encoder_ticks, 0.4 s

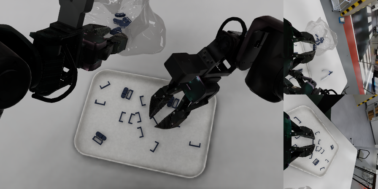R joints -61 -16 88 -44 -24 -19 67, 421 25 33, -35 61 -71, 87 50 0, 24. L joints -32 26 -22 -107 56 75 21, 570 114 158, 63 -30 -72, -41 -91 1, 27. Camera 152 -6 852, 37 8 -92, 3 -100 -7
1349,1861,3053,1544,1774,1830,2814,24,1680,2347,1799,832,2683,2896,2291,27

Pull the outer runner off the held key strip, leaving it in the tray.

1358,1888,3051,1604,1776,1797,2822,14,1594,2268,1794,998,2665,2864,2364,16
